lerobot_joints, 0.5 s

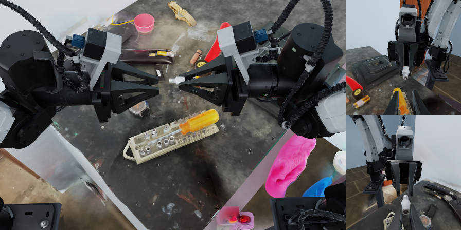R joints 29 83 18 65 -61 0, 191 -36 198, -1 100 0, 100 1 0, 10. L joints -34 82 18 62 54 0, 190 22 191, 5 -100 -2, -100 -5 3, 20. Camera -85 -1 569, 50 -3 -87, -3 -100 2
{"right_j1.pos": 29.0, "right_j2.pos": 82.8, "right_j3.pos": 18.0, "right_j4.pos": 64.9, "right_j5.pos": -61.3, "right_j6.pos": -0.1, "right_grip.pos": 11, "left_j1.pos": -33.7, "left_j2.pos": 82.4, "left_j3.pos": 17.8, "left_j4.pos": 62.1, "left_j5.pos": 53.6, "left_j6.pos": 0.2, "left_grip.pos": 21}

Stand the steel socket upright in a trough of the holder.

{"right_j1.pos": 29.0, "right_j2.pos": 83.1, "right_j3.pos": 18.0, "right_j4.pos": 64.4, "right_j5.pos": -61.2, "right_j6.pos": -0.3, "right_grip.pos": 0, "left_j1.pos": -34.3, "left_j2.pos": 82.4, "left_j3.pos": 18.7, "left_j4.pos": 62.9, "left_j5.pos": 53.2, "left_j6.pos": 0.1, "left_grip.pos": 22}
